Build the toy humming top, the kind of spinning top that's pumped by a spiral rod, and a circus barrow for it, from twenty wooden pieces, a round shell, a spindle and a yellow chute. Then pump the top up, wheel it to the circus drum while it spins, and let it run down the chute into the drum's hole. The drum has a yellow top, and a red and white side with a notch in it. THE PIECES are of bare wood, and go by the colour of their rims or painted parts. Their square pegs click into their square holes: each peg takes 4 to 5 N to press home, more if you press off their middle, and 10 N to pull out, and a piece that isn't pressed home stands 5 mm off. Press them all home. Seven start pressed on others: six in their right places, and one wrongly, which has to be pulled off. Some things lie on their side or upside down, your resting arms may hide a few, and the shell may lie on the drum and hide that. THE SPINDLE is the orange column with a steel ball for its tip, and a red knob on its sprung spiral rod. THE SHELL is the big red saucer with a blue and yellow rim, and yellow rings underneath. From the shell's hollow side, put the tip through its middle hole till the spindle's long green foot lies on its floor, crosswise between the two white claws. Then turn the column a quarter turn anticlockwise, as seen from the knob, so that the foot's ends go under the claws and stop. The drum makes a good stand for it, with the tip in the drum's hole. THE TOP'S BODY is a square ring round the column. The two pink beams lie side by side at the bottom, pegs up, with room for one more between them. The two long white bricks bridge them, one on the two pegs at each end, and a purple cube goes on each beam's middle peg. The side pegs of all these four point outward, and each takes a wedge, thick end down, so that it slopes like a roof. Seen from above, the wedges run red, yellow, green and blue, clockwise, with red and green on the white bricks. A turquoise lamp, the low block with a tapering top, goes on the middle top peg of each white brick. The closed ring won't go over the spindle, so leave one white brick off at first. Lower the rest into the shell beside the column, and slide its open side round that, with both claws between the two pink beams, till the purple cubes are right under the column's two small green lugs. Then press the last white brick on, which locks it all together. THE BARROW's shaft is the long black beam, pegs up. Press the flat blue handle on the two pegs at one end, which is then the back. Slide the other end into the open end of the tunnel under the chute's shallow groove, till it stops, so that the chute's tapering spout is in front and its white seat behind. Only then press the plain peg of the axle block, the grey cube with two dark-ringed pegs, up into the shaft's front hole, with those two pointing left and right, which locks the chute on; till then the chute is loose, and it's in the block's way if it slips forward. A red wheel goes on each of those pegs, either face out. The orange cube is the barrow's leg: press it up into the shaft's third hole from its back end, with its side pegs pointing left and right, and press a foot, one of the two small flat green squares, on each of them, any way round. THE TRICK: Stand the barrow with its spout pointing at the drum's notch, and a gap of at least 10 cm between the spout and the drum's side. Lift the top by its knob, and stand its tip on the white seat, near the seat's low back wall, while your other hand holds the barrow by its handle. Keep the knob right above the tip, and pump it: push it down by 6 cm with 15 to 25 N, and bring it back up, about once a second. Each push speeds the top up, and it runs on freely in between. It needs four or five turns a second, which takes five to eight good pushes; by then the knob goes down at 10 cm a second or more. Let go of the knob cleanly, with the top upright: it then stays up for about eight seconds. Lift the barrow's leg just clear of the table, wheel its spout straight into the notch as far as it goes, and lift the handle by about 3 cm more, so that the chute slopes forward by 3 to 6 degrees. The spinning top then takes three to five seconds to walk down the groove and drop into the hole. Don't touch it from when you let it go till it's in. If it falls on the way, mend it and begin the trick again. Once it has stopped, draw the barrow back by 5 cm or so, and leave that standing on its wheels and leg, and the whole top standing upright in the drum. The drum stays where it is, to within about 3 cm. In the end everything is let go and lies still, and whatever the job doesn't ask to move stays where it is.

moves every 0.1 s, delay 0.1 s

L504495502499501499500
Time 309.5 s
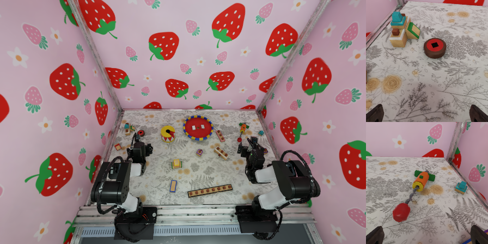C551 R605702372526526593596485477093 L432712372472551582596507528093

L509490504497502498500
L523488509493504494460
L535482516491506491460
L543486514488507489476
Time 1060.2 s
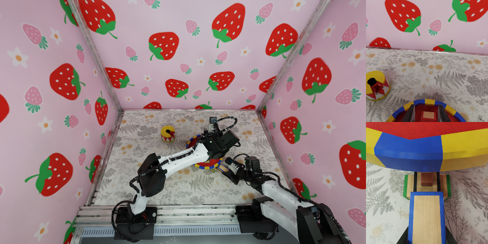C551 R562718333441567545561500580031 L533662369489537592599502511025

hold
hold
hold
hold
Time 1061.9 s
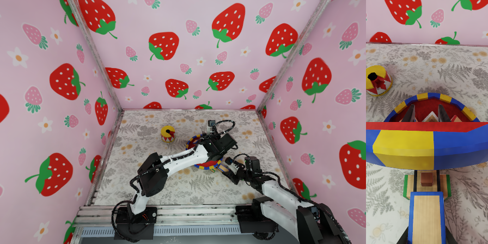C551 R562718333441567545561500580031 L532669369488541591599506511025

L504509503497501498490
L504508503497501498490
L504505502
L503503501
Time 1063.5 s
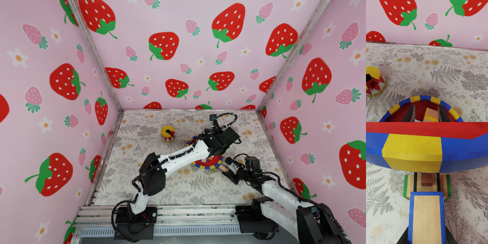C551 R561718333441567545561500580031 L534662370491543590599499510025

L492552497508493508490
L492564494506494507490
L493573491503496507490
L496548490492504512490
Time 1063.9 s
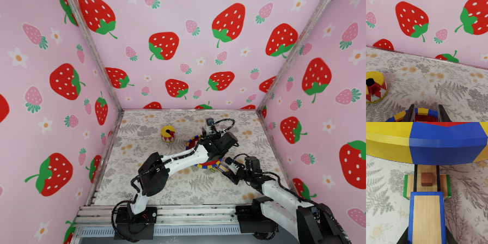C551 R561718333441567545561500580031 L531664372482527595597491521025

L499523491481511517490
L505500490475515514490
L510474489476515506490
L505487493488508504490
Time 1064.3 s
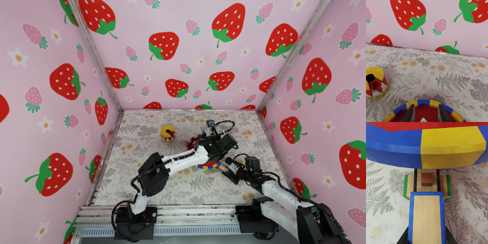C551 R561718333441567545561500580031 L533664370489539591599499513025

L498517495497501507490
L493548497503496512490
L492557496505495509490
L491568494504495508490
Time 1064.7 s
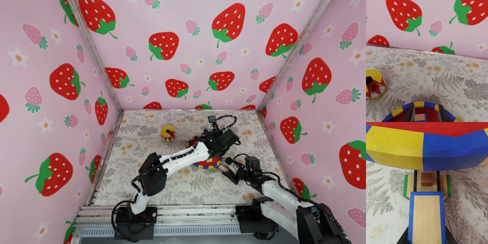C551 R561718333441567545561500580031 L533663372486533593598495517025

L492576491501497508490
L497571490496500510490
L500546490486507516490
L502521490477513521490
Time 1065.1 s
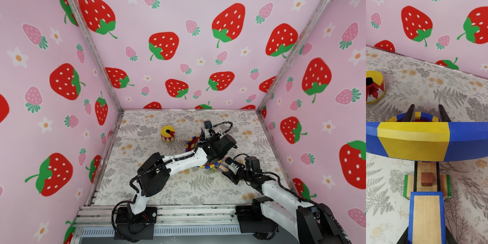C551 R561718333441567545561500580031 L530666372480523595596487524025

L506495489475516515490
L509468489477515506490
L504485492488508504490
L497517495497501507490
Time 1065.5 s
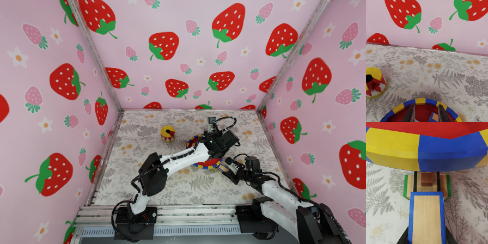C551 R561718333441567545561500580031 L534660370492541591599496511025

L493549498503496512490
L493556497506495509490
L492566494504495508490
L492574491501497508490
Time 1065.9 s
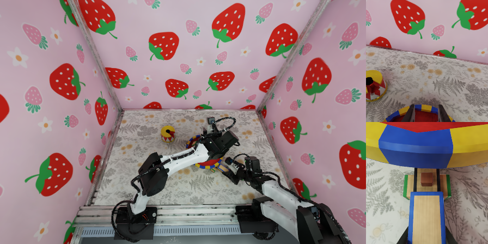C551 R561718333441567545561500580031 L532663372485531594598493518025

L496548491491504513490
L499522490481511518490
L505497489476515514490
L510470489478514505490
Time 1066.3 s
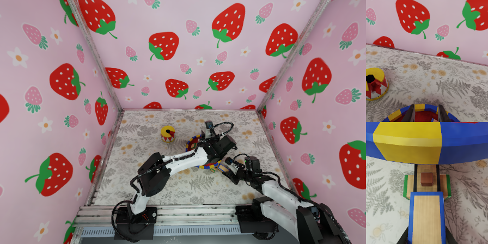C551 R561718333441567545561500580031 L532669370485535593599499516025

L505485493488507503490
L498516496497501507490
L493549498503496512490
L493556498506494508490
